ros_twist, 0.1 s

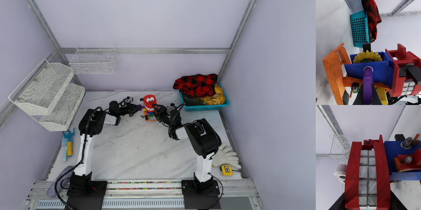R 431 -51 169, 72 69 -4, -3 -3 -100, 53. L 495 50 89, 22 -97 2, -6 1 100, 8. Camera -105 -70 883, 62 -1 -79, -1 -100 1

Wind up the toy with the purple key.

right_twist: {linear: {x: 0.000, y: 0.000, z: 0.000}, angular: {x: 0.00, y: 0.00, z: 0.00}}
right_gripper: {position: 0.012}
left_twist: {linear: {x: 0.000, y: 0.000, z: 0.009}, angular: {x: -0.07, y: 0.01, z: 0.00}}
left_gripper: {position: 0.000}
